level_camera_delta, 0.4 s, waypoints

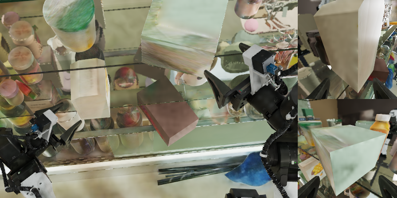R 160 679 355, -62 7 78, 78 -3 62, 93. L -216 945 332, 68 6 73, 73 9 -68, 67. Camera 1278, 0 93 37, 100 0 0

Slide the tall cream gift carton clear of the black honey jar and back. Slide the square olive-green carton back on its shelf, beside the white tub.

R495516497493495499501 L506513492492502491501
